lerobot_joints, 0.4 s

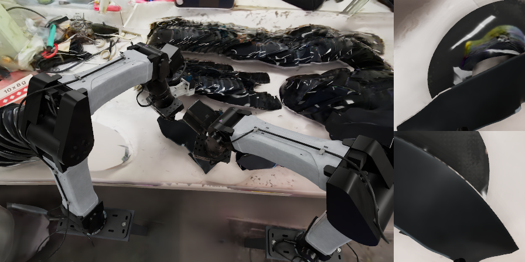R joints 53 105 74 -50 0 58, 221 -6 58, 10 12 -99, -9 -99 -13, 0. L joints -24 112 89 -67 11 16, 324 123 83, -7 -18 -98, -64 -75 18, 0. Camera -22 13 703, 45 3 -89, 11 -99 2
{"right_j1.pos": 53.1, "right_j2.pos": 105.0, "right_j3.pos": 73.9, "right_j4.pos": -49.9, "right_j5.pos": 0.3, "right_j6.pos": 58.5, "right_grip.pos": 0, "left_j1.pos": -23.6, "left_j2.pos": 111.7, "left_j3.pos": 88.7, "left_j4.pos": -66.7, "left_j5.pos": 11.1, "left_j6.pos": 16.3, "left_grip.pos": 0}

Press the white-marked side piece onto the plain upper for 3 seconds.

{"right_j1.pos": 53.3, "right_j2.pos": 105.2, "right_j3.pos": 75.5, "right_j4.pos": -48.7, "right_j5.pos": 2.4, "right_j6.pos": 58.8, "right_grip.pos": 0, "left_j1.pos": -23.5, "left_j2.pos": 112.4, "left_j3.pos": 88.8, "left_j4.pos": -66.9, "left_j5.pos": 11.5, "left_j6.pos": 17.4, "left_grip.pos": 0}
